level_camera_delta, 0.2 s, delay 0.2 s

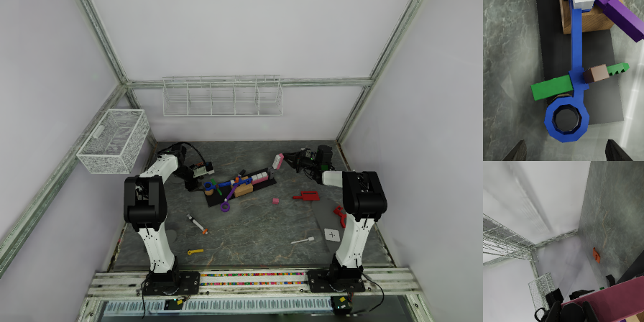R 221 723 627, -81 19 56, 0 94 -33, 17. L -179 783 507, 48 87 13, 27 0 -96, 66. Camera 871, 1 77 64, 100 -1 0

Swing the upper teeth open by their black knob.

R502503497499501500487 L500500500500500500499
